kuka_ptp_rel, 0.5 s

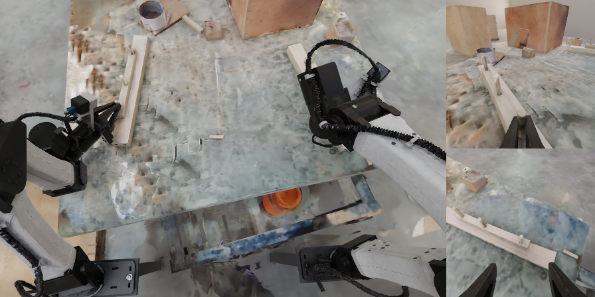R joints 20 83 61 -43 50 58, 342 -313 177, 52 -62 -59, -77 -64 0, 56. L joints 11 121 31 83 48 5, 420 258 76, 80 -59 -7, -59 -80 -1, 8. Camera 42 14 708, 36 -5 -93, -6 -100 4

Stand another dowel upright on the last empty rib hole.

R: GRIP(56.5)
L: PTP_REL {A1 0.00, A2 -0.14, A3 0.02, A4 -0.94, A5 -0.02, A6 0.17}
L: GRIP(45.6)
